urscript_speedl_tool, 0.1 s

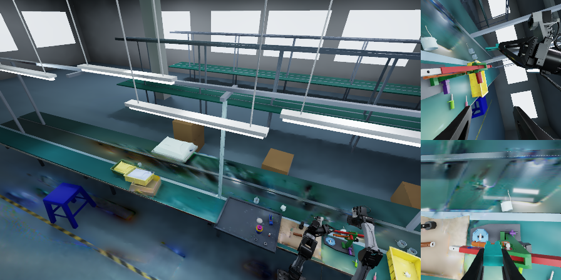R 1163 1458 1006, 16 85 51, 92 5 -38, 21. L 998 1495 958, 100 5 6, 6 -96 -27, 54. Camera 1754, 0 54 84, 100 0 0

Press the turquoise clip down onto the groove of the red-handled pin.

speedl(in_tool([-0.005, 0.037, 0.017, -0.05, -0.06, 0.02]), a=5) # right
rq_move(255) # right
speedl(in_tool([-0.016, 0.019, 0.053, -0.07, -0.12, 0.04]), a=5) # left
rq_move(104) # left
